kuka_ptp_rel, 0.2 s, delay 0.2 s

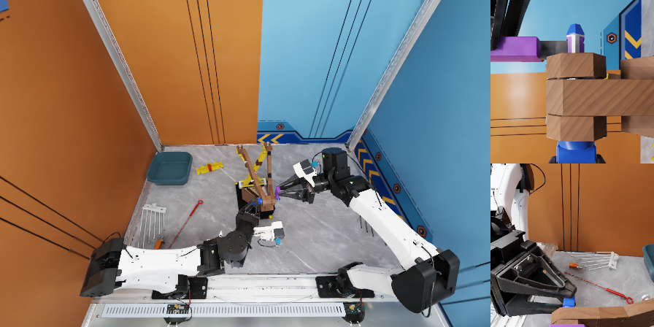R joints 19 72 66 -27 -77 -32, 216 -55 331, -14 98 -13, 99 14 -1, 19. L joints -80 64 36 27 -60 90, 198 26 282, 94 -34 -2, -1 3 -100, 22. Camera -129 51 876, 64 1 -76, 0 -100 -1

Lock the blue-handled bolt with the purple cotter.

R: PTP_REL {A1 -0.15, A2 -0.53, A3 -1.40, A4 3.24, A5 -0.04, A6 2.20}
R: GRIP(0.0)
L: GRIP(0.0)
